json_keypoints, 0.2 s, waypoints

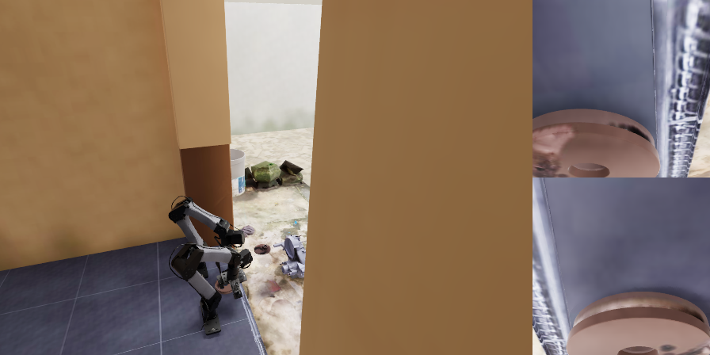R 131 -55 189, -3 34 -94, -99 -11 0, 92. L 143 46 194, -3 -38 -93, 99 -13 2, 91. Camera -87 -1275 1357, 29 86 -42, 95 -32 0
{"right": {"points": [134.9, -95.8, 301.6, 186.3, -48.9, 189.0, 75.1, -60.6, 188.8]}, "left": {"points": [146.8, 91.3, 305.6, 198.3, 39.1, 195.6, 88.4, 53.0, 193.4]}}

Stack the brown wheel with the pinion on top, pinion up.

{"right": {"points": [135.9, -105.7, 338.9, 185.2, -55.1, 226.9, 74.4, -71.5, 226.7]}, "left": {"points": [162.8, 119.4, 328.7, 212.8, 72.1, 215.5, 101.8, 87.2, 215.7]}}
